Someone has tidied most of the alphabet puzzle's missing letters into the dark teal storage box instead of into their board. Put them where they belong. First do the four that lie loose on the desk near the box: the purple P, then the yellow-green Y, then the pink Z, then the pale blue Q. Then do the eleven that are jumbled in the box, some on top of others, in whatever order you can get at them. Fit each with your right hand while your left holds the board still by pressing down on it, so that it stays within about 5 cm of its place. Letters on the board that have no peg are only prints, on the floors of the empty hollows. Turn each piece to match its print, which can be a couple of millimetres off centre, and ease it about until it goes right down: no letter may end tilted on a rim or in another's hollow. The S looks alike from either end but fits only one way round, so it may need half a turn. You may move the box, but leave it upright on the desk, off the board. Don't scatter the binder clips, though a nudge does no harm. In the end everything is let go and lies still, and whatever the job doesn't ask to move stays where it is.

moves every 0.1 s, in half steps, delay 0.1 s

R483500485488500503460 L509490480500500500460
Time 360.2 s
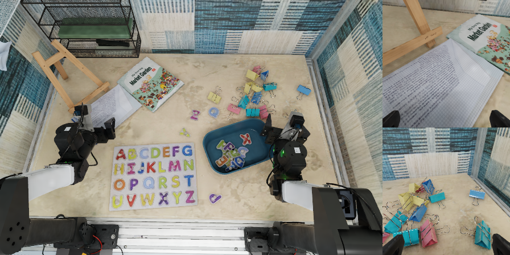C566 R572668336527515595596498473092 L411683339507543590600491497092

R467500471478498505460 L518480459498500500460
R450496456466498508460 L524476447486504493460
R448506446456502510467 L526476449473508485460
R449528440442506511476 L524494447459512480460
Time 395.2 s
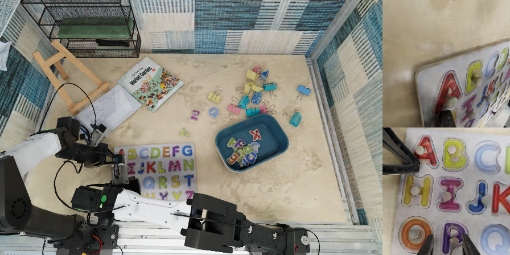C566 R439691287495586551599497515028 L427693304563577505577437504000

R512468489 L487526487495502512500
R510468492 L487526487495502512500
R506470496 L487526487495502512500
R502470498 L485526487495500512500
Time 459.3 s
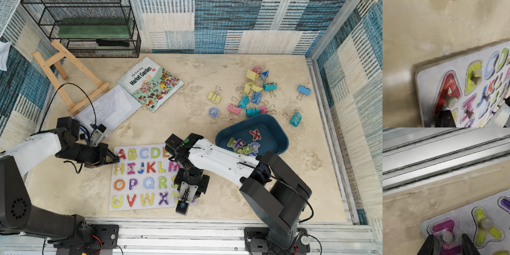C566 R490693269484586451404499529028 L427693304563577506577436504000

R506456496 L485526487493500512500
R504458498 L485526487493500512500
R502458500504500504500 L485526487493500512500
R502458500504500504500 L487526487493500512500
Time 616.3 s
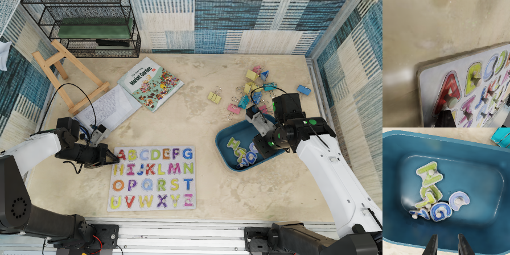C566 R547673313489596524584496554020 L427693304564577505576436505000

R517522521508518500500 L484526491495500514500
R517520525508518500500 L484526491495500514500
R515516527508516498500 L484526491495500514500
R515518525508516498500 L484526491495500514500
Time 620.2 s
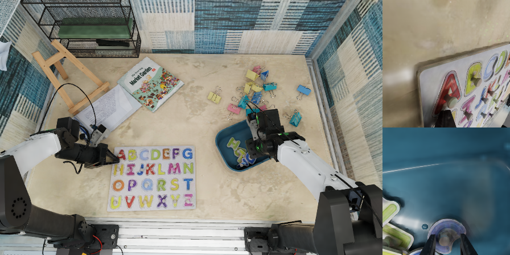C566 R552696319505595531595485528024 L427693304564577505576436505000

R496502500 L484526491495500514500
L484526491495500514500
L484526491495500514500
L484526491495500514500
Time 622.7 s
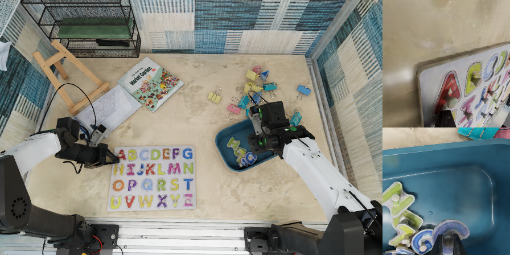C566 R551682320505594534595485528009 L427693304564577505576436505000

R503484480494502500500 L484526491495500514500
R501486488 L484526491495500514500
R500484496 L484526491495500514500
R500482500 L484526491495500514500
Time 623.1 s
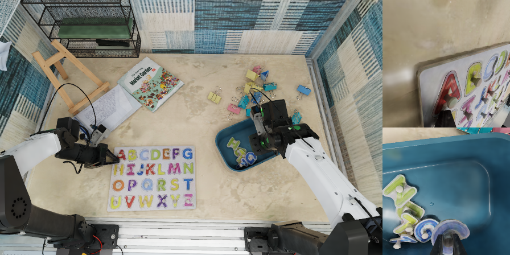C566 R551681317506595530595485528009 L427693304564577505576436505000

R500482502 L484526491495500514500
R500482506 L484526491495500514500
R500488506 L484526491495500514500
R500496504 L484526491495500514500
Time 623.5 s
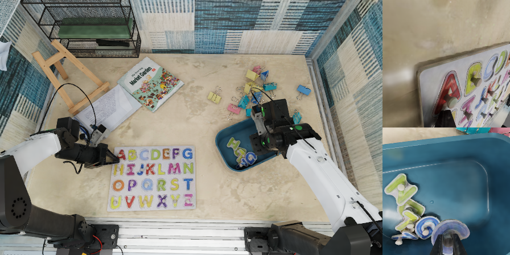C566 R551679317506595531595485528009 L427693304564577505576436505000

L484526491495500514500
L484526491495500514500
L484526491495500514500
R484480499498496500500 L484526491495500514500
R468460497498494500500 L484526491495500514500
R444456497498490500500 L484526491495500514500
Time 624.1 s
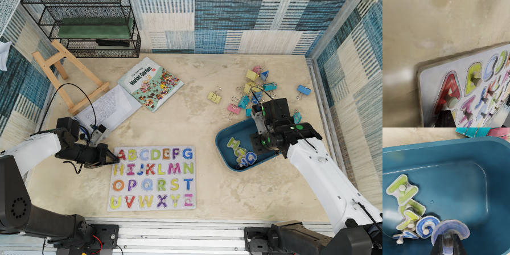C566 R550677317505595532595485528009 L427693304564577505576436505000

R427468489496490498500 L484526491495500514500
R423486481492492496500 L484526491495500514500
R423498481490496494500 L484526491495500514500
R423508485490498494500 L484526491495500514500
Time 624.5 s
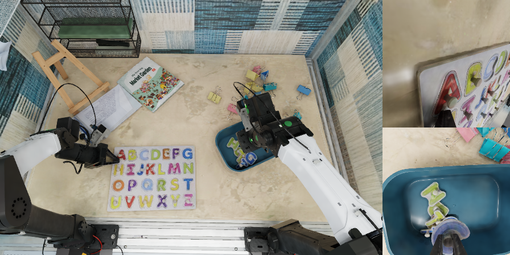C566 R537669317501594534592486537009 L427693304564577505576436505000

R423514487492500492500 L484526491495500514500
R454514492494502494500 L484526491495500514500
R454512494496502494500 L484526491495500514500
R446510494496500494500 L484526491495500514500
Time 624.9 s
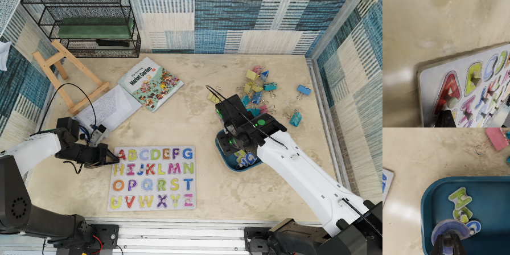C566 R523669315500595531590487541009 L427693304564577505576436505000

R428510495496498494500 L484526491495500514500
R444514495496498494500 L484526491495500514500
R450516496496500492500 L482526491495500514500
R446514494496498492500 L484526491495500514500
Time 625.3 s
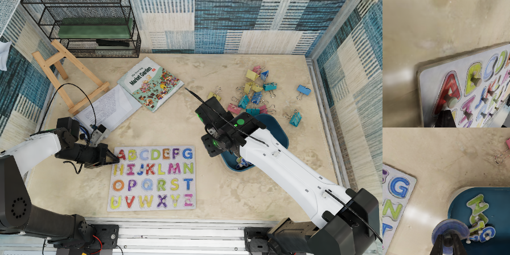C566 R512669314499595530588487545009 L427693304564577505576436505000

R428512497498496492500 L484526491495500514500
R446514494498496494500 L484526491495500514500
R448514494498498492500 L484526491495500514500
R446514496498498492500 L484526491495500514500
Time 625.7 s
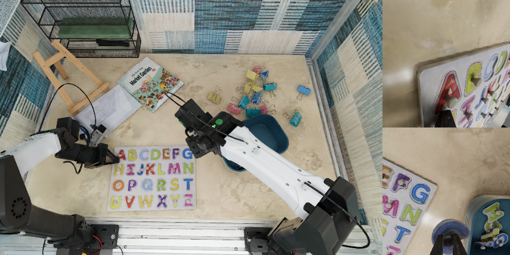C566 R501669312498596529587487548009 L427693304564577505576436505000

R426514499498496492500 L484526491495500514500
R446518494496496492500 L484526491495500514500
R450520492496498490500 L484526491495500514500
R448518492496498490500 L484526491495500514500
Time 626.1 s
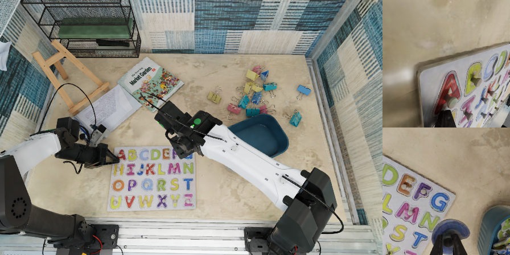C566 R489669312497596529585487552009 L427693304564577505576436505000

R430516493498496490500 L484526491495500514500
R448520492498496490500 L484526491495500514500
R450522490496496490500 L484526491495500514500
R450522492495496488500 L484526491495500514500
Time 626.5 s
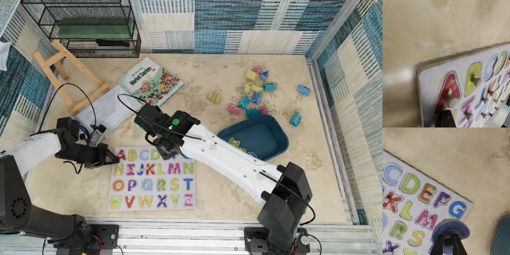C566 R478668311496596528583488555009 L427693304564577505576436505000

R430522495495494488500 L484526491495500514500
R452526492497494488500 L484526491495500514500
R453534486495494488500 L484526491495500514500
R455538488495494486500 L484526491495500514500
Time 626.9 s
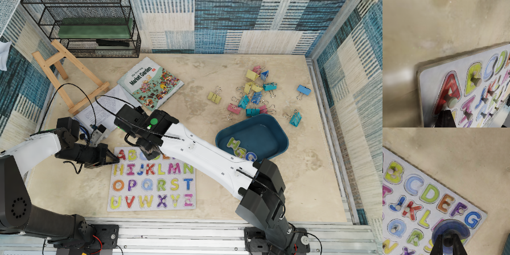C566 R466668311494596528581488558009 L427693304564577505576436505000

R432536495497494488500 L484526491495500514500
R452538492497494488500 L484526491495500514500
R463558488495494484500 L484526491495500514500
R471572487495494484500 L484526491495500514500
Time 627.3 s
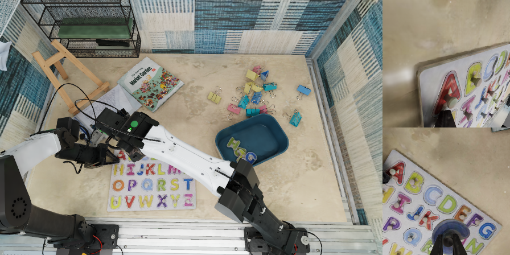C566 R455670310493596527578488561009 L427693304564577505576436505000

R456580494495494486500 L484526491495500514500
R470572493497494488500 L484526491495500514500
R484574493497494488500 L484526491495500514500
R500570494497496488500 L484526491495500514500
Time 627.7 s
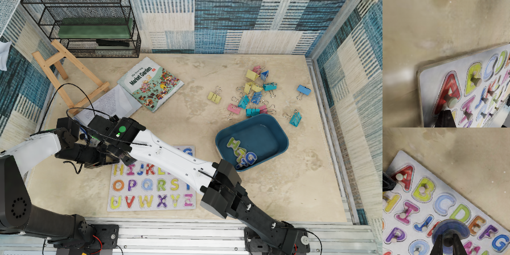C566 R448678309495596526576487563009 L427693304564577505576436505000

R500570500500496492500 L484526491495500514500
R496570502500496492500 L484526491495500514500
R496564500500494494500 L484526491495500514500
R492550502502494496500 L484526491495500514500
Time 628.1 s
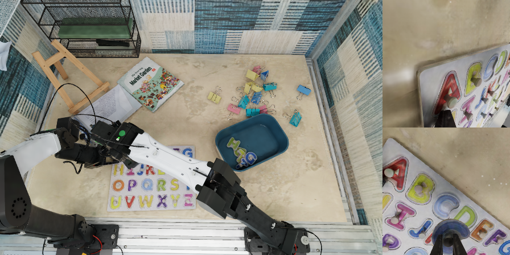C566 R449684308497597524576486564009 L427693304564577505576436505000

R496554500500494494500 L484526491495500514500
R498550500500494494500 L484526491495500514500
R500548498500494494500 L484526491495500514500
R504552496498494492500 L484526491495500514500
